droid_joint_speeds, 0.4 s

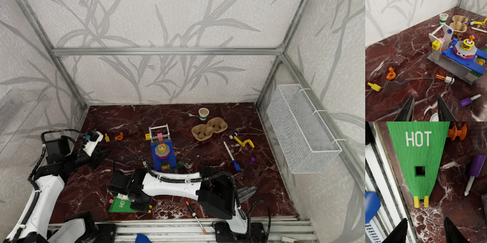R joints 76 115 92 -61 1 -4, 105 87 89, 5 10 -99, 98 -19 3, 50. L joints 15 57 40 -29 45 35, 285 251 202, 66 -56 -50, -65 -76 0, 31. Camera -121 -72 892, 63 0 -78, -1 -100 0

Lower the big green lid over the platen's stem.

[0.00, 0.02, 0.02, -0.02, -0.01, -0.01, 0.46, 0.00, 0.00, 0.00, 0.00, 0.00, 0.00, 0.66]
